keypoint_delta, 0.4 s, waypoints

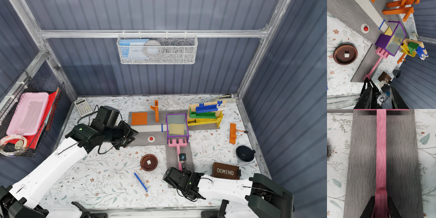R 79 875 300, -4 81 58, 100 1 5, 14. L -132 667 396, 52 75 41, 54 -66 52, 25. Camera 925, -1 78 63, 100 1 0

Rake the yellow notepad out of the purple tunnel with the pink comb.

R491493546502495504474496504 L500500500503497502498503498
